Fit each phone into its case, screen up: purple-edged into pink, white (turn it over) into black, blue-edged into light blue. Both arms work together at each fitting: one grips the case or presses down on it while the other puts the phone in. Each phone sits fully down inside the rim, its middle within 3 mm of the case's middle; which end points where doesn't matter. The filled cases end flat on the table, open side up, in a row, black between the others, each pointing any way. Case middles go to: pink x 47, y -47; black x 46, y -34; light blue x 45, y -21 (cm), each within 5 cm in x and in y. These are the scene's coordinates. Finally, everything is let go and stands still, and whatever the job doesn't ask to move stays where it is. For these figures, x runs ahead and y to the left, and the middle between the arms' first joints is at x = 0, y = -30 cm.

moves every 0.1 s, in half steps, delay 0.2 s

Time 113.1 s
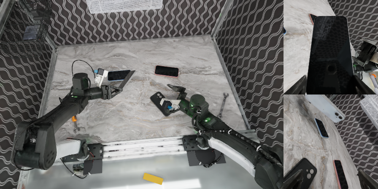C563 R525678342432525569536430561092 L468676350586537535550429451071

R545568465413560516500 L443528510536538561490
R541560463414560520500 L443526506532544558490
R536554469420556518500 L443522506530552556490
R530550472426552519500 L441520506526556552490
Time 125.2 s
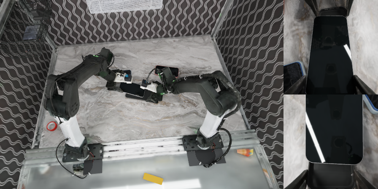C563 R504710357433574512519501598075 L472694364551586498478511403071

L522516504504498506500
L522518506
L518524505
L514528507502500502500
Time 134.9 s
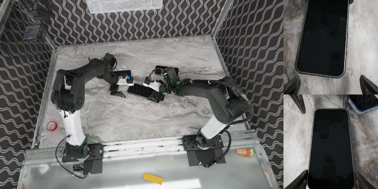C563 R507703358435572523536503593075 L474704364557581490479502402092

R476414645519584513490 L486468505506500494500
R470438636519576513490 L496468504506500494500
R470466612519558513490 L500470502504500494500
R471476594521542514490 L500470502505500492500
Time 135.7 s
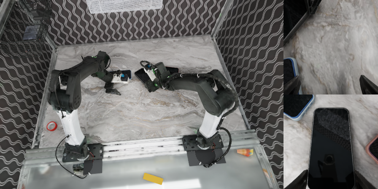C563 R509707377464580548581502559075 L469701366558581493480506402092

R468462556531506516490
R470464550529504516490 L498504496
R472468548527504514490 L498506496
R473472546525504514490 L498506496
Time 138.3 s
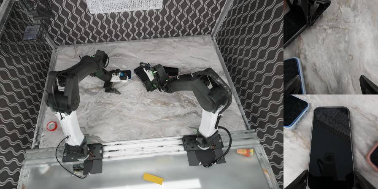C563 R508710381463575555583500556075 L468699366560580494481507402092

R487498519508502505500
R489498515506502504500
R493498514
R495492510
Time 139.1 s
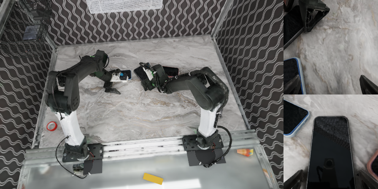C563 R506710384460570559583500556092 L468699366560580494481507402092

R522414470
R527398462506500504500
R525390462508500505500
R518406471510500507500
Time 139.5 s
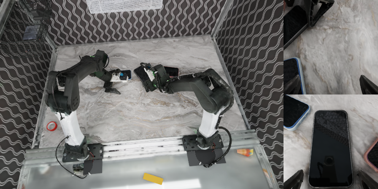C563 R509707380462573556583500556092 L468699366560580494481507402092

R516426477508500505500
R507450486508500505500
R500458498508500505500
R496460504510500507500
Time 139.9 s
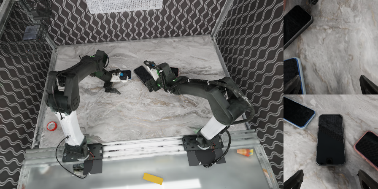C563 R513698375462573557583500555092 L468699366560580494481507402092

R491456507512500507500
R491454509514500507500
R491452511513500509500
R491456511514500507500
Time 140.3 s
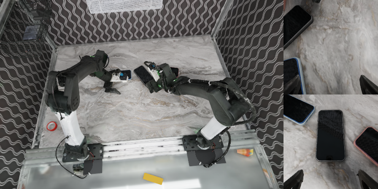C563 R513698373463575555583500555092 L468699366560580494481507402092

R491466509510500507500
R493480508508500503500
R493488508
R495490508
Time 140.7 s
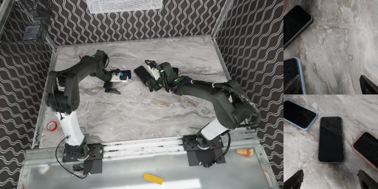C563 R513694374461572558583501556092 L468699366560580494481507402092

R497492508
R499492508
R500494506
R500496504
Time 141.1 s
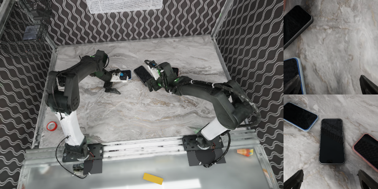C563 R512693374460571559583500556092 L468699366560580494481507402092

R500496504
R500496504
R500496504
R500498502
hold
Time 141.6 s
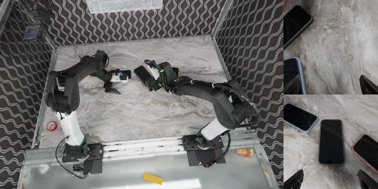C563 R512693374460570559583500556092 L468699366560580494481507402092

hold
hold
hold
hold
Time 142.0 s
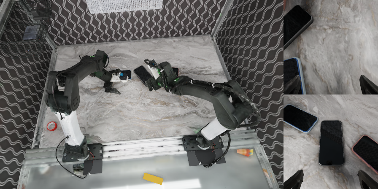C563 R512692375460570559583500556092 L468699366560580494481507402092

hold
hold
hold
hold
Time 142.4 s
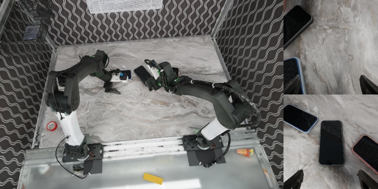C563 R512692375460570559583500556092 L468699366560580494481507402092

hold
hold
hold
hold
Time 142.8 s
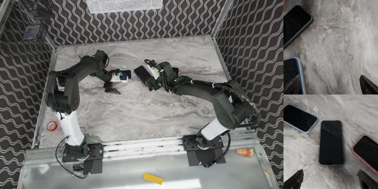C563 R512692375460570559583500556092 L468699366560580494481507402092

done
